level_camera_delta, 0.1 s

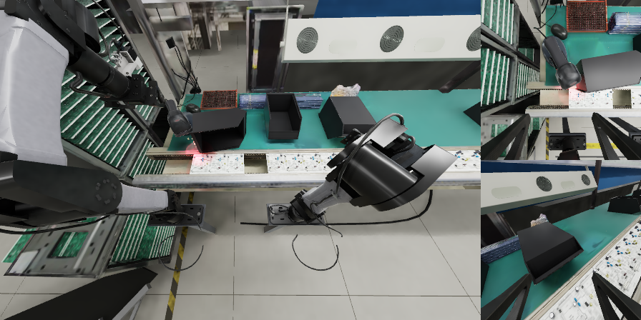R 488 420 360, 56 17 81, 80 13 -59, 91. L -298 265 372, 1 88 47, 100 -1 1, 92. Camera 565, -2 85 52, 100 2 0

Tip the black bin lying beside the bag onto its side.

R509494501518490526501 L500500500
